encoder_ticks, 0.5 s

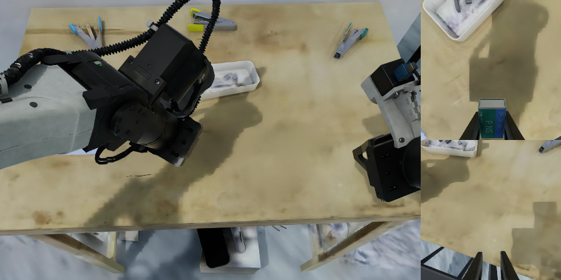R joints 21 60 43 -39 0 0, 257 -210 131, 52 20 -83, 36 -93 0, 20. L joints -41 102 69 -35 -4 -9, 311 57 65, 32 -18 -93, -52 -86 -1, 25. Camera 57 5 555, 45 0 -89, 0 -100 1
2290,2734,2541,1600,2049,2053,20,1580,3211,2828,1647,1998,1947,25

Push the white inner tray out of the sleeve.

2391,2549,2316,1897,2070,2135,21,1537,3069,2589,2140,2009,1613,22
